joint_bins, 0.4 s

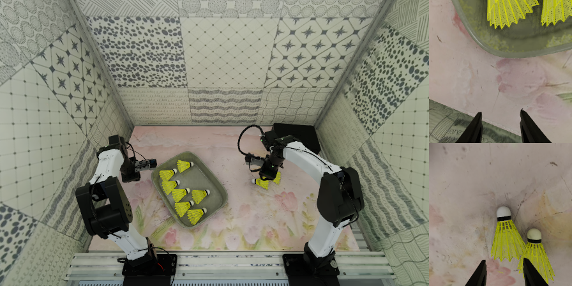R joints 19 105 84 -63 -5 -46, 340 -171 101, 5 11 -99, 91 -41 0, 40. L joints 21 98 76 -56 5 92, 336 419 105, 20 -1 -98, -93 -31 -18, 41. Camera -106 62 878, 63 0 -77, 0 -100 0

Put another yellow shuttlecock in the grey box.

131 133 129 133 126 116 112 128 128 127 128 128 128 115
